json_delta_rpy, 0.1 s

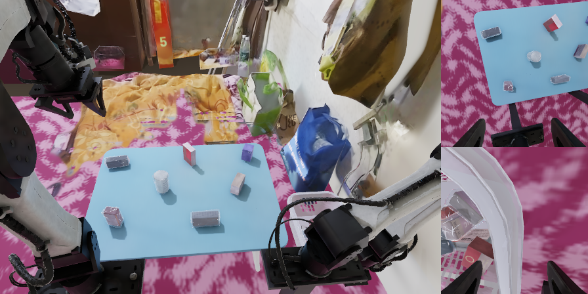R 79 -424 -143, 17 1 -99, -99 1 -17, 69. L 267 240 330, 21 -18 -96, -13 -98 15, 70. Camera -219 15 670, 72 -10 -68, -10 -99 4

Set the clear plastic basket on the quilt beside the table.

{"right": {"position": {"x": -1.2, "y": -1.5, "z": 18.8}, "rotation": {"roll": -0.2, "pitch": -0.1, "yaw": 0.0}, "grip": 0.75}, "left": {"grip": 0.75}}
